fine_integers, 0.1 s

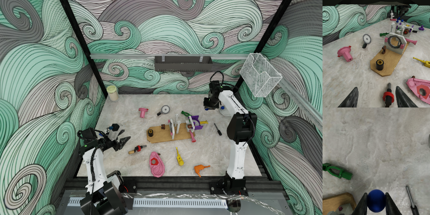R 496 -264 122, 29 4 -96, -17 -98 -9, 26. L 231 273 193, 65 -67 -36, -71 -70 1, 58. Camera -132 66 861, 65 1 -76, 1 -100 0
49638,-26368,12239,-30361,2720,-4428,2642,23100,27292,19349,21055,-8743,14418,5801

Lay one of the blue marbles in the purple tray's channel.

47148,-23346,15494,-30497,768,-5108,0,23101,27288,19358,21028,-8757,14433,5886
